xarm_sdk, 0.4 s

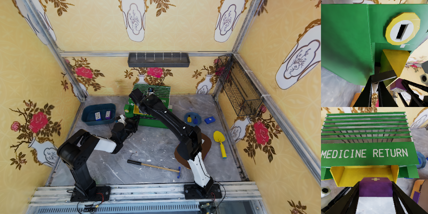R 411 -22 239, 63 -11 -77, -16 -99 0, 63. L 409 67 149, 87 -49 -8, 8 -2 100, 12. Camera -130 -64 895, 64 -2 -77, -2 -100 1
right.set_servo_cartesian([411.4, -21.8, 239.0, 179.8, -40.0, -9.3])
right.set_gripper_position(582)
left.set_servo_cartesian([408.9, 67.1, 148.7, 94.7, 1.2, 60.9])
left.set_gripper_position(111)

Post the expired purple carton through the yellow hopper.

right.set_servo_cartesian([423.8, -17.7, 218.9, 181.1, -40.7, -9.3])
right.set_gripper_position(552)
left.set_servo_cartesian([408.8, 67.1, 148.8, 94.6, 1.3, 60.9])
left.set_gripper_position(82)
